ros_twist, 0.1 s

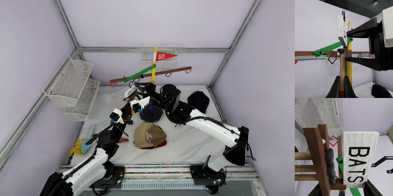R 303 117 430, 57 82 -1, 8 -5 100, 57. L 252 158 365, 77 -39 50, -45 -90 -2, 8. Camera -130 74 885, 64 -2 -77, -1 -100 1

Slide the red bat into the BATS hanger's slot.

right_twist: {linear: {x: 0.009, y: -0.009, z: 0.019}, angular: {x: 0.06, y: -0.03, z: -0.10}}
right_gripper: {position: 0.047}
left_twist: {linear: {x: 0.004, y: 0.000, z: -0.002}, angular: {x: 0.00, y: 0.00, z: 0.00}}
left_gripper: {position: 0.024}
